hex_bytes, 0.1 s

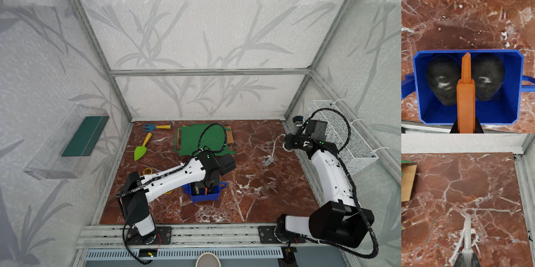R 423 639 507, -3 68 74, 100 2 2, 9. L 17 718 322, -7 96 27, 99 4 11, 12. Camera 882, 0 76 65, 100 1 0

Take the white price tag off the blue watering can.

7D38198A57E37CF81DFFF7F57EA7FA7DE800869FFF
